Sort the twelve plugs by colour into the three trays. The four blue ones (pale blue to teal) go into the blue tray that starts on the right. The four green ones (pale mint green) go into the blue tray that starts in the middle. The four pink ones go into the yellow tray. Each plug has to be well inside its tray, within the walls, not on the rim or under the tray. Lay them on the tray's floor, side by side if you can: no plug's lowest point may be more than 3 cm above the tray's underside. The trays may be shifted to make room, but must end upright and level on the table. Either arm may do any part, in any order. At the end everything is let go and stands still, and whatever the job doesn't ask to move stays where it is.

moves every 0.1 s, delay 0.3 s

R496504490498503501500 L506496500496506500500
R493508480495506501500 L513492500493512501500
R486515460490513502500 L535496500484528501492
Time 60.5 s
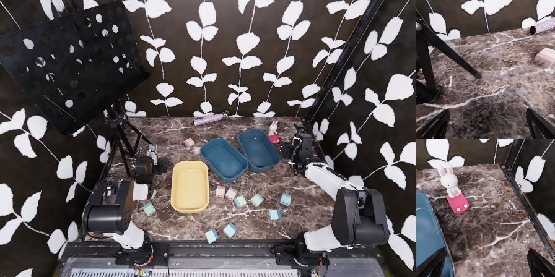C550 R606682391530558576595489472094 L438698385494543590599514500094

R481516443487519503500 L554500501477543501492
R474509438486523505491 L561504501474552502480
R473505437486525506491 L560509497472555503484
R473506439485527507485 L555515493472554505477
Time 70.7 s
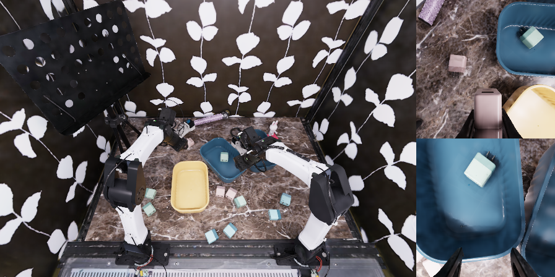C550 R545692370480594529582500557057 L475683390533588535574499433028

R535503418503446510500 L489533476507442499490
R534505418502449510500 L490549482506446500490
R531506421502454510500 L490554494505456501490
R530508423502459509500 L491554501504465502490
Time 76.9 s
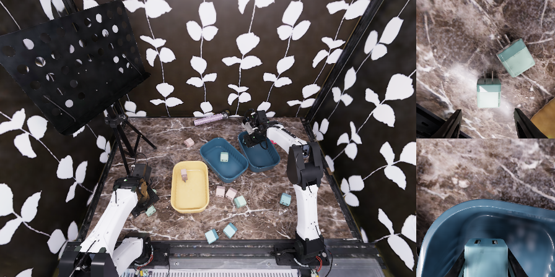C550 R558708416479590537590503544041 L439701325489599512574500567064

R502504517507502499490
R502503517507502499490
R502501517507502499490
R502501517507502499490
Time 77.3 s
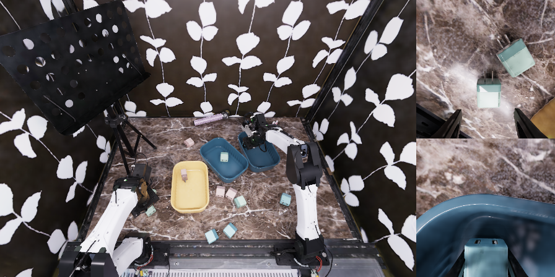C550 R558712416479590538590503543041 L439701325489599512574500567064

R502501517506502499490
R502502515506502499490
R502501512504502499490
R501496509504501500490
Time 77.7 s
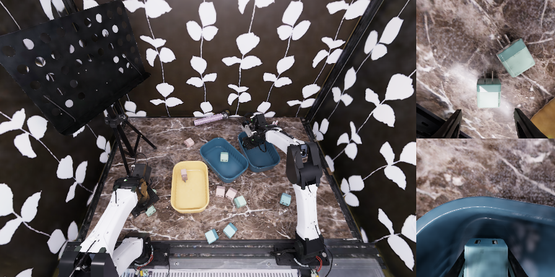C550 R557712417479590539590503543041 L439701325489599512574500567064

R501496506
R501496504
R501497502
R500497501
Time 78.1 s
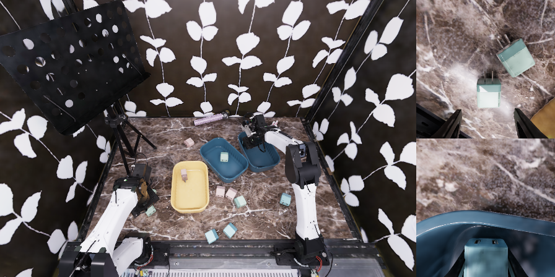C550 R558713419480588542591500542041 L439701325489599512574500567064

R500497501
R500498501
R500498500
hold
hold
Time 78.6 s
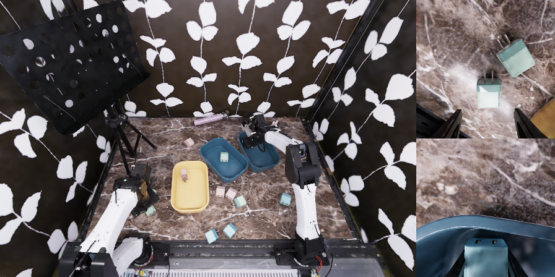C550 R558713420480588543591500542041 L439701325489599512574500567064

hold
R500499499499500500514 L501509501500499501500
R500498499499500500509 L503517503501498501500
R500488497499500500508 L503526506502498501500
R500479495498500499500 L502529511505498501500
R500466488496495499500 L499526511504498501500
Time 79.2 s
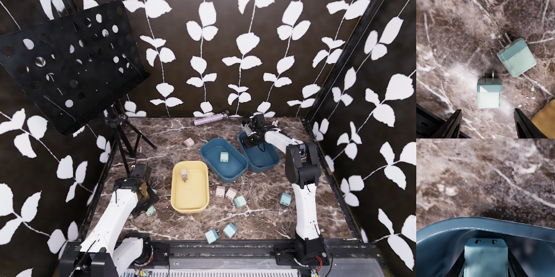C550 R558712420480588543591500542046 L439702324489599512574500567064

R500453484496491500500 L498522509503499501500
R493443476498485500500 L498514507502499501495
R485435468500481501500 L498509504502500501495
R481440455502478501500 L498505504501500501460
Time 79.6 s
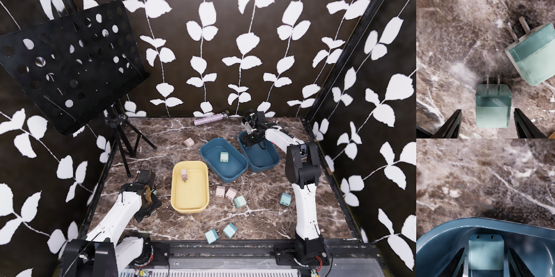C550 R558709420480588542591501542050 L439711323489599509573502568064

R478449446502476502500 L498503503501500501460
R473464435502473501500 L498502502500500501460
R471478430500472501500 L498503500500500501460
R472489429500470501500 L500483497499502501460
